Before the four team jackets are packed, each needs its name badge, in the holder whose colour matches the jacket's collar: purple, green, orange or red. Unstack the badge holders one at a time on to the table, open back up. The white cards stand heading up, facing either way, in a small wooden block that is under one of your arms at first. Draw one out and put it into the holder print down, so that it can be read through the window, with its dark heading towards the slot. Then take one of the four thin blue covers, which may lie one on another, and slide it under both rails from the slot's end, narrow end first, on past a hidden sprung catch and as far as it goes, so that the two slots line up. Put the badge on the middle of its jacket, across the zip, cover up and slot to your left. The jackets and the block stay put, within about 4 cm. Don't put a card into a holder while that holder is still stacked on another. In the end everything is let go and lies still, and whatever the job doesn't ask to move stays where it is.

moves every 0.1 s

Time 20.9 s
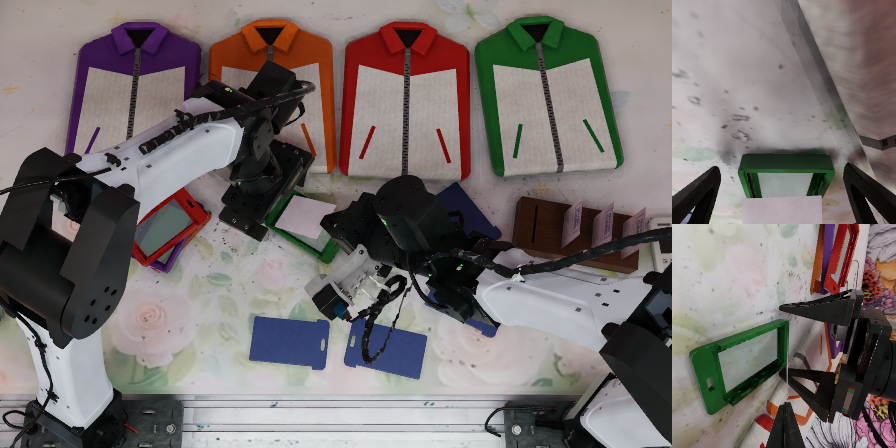C572 R493700318430558542450418529000 L479716325516598488552502586089

R499500504 L501498503
R500506501 L501500503
R500508500 L501500503
R499510500 L501500503
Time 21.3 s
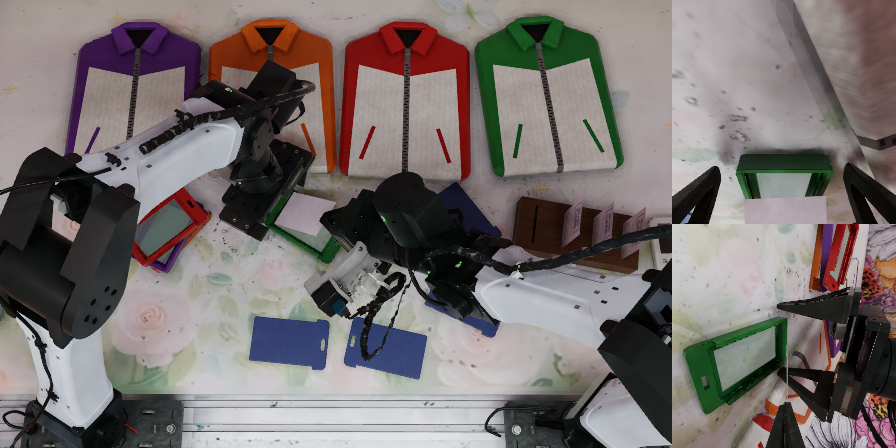C572 R493700319430558542450418529000 L479716325517598488552501586089

R499507500
R499504500
R499502500
R499502500
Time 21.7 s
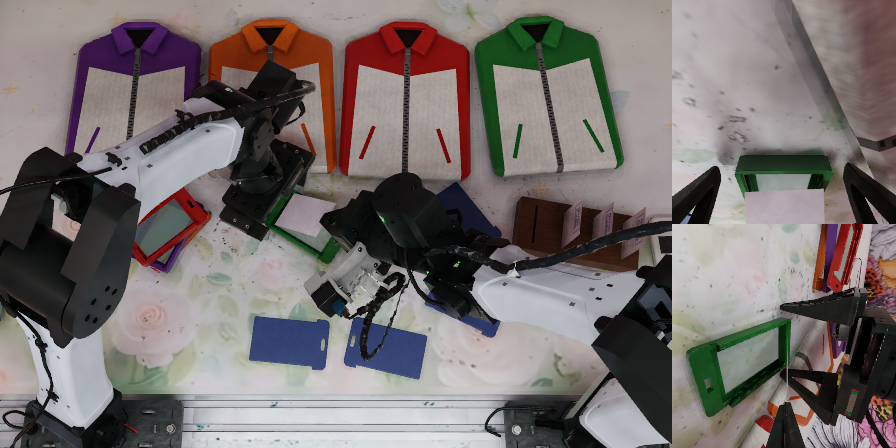C572 R493701319430558542449419529000 L479716325517598488552501586089

R499503500
R500503500 L500499501
R501503499 L500499501
R501503498 L500498501
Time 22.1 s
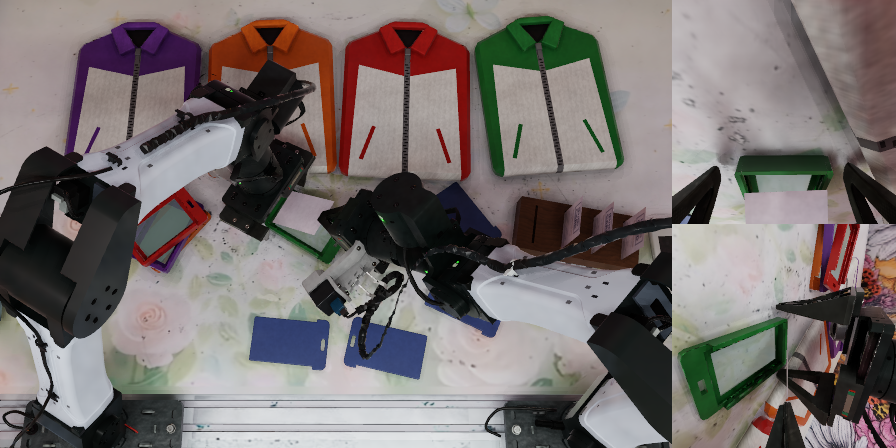C572 R492701319430557542450418528000 L479716325517598488552501585089

R502503498
R502503498
R501502499
R501502499
